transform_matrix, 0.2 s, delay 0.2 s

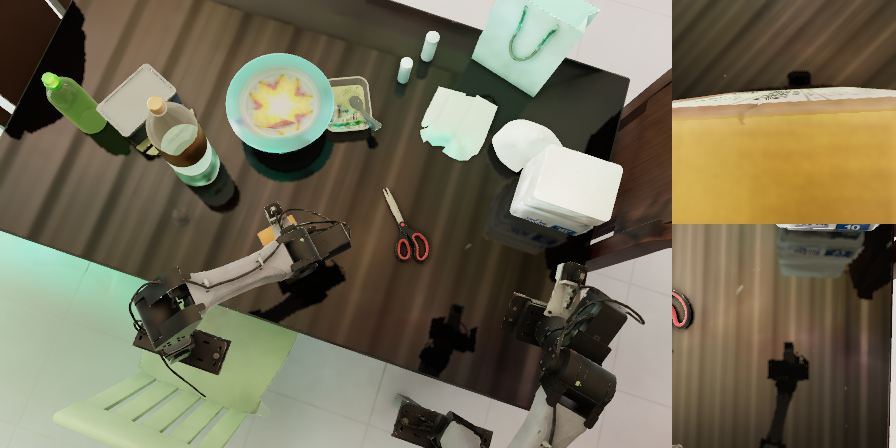R 275 -350 313, 46 1 -89, 2 -100 0, 92. L 267 135 92, 17 27 -95, 71 -70 -7, 91. Camera 100 -29 1249, 22 7 -97, 31 -95 0
right matrix: 0.888 0.020 0.459 0.275 0.019 -1.000 0.006 -0.350 0.459 0.003 -0.889 0.313; gripper: 0.092
left matrix: 0.685 0.708 0.171 0.267 0.659 -0.702 0.269 0.135 0.311 -0.072 -0.948 0.092; gripper: 0.091

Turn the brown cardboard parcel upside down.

left matrix: 0.518 0.735 0.437 0.275 0.554 -0.678 0.483 0.141 0.651 -0.008 -0.759 0.102; gripper: 0.092
